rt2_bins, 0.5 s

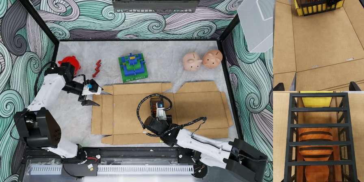R 202 -111 48, 58 3 -81, 6 -100 1, 69. L 285 204 150, -10 -75 -66, -99 13 1, 79. Camera 39 10 893, 35 0 -94, 0 -100 0

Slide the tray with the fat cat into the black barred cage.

0 128 128 127 128 127 128 183 129 127 128 128 128 128 48
